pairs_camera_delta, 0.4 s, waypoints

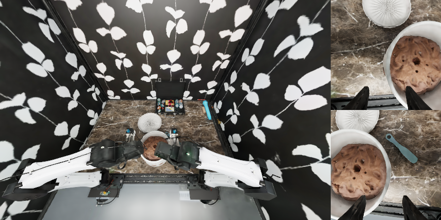R 30 222 567, -15 17 98, 99 9 13, 55. L -171 221 570, 11 17 98, 99 -6 -10, 54. Camera 793, 1 -64 -77

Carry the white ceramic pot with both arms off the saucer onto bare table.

R: position x=+18 y=-3 z=-12 rotation rx=+0.3 ry=+2.4 rz=-0.6 grip=+1 | L: position x=-16 y=-6 z=-13 rotation rx=+0.5 ry=-1.9 rz=-0.4 grip=+1
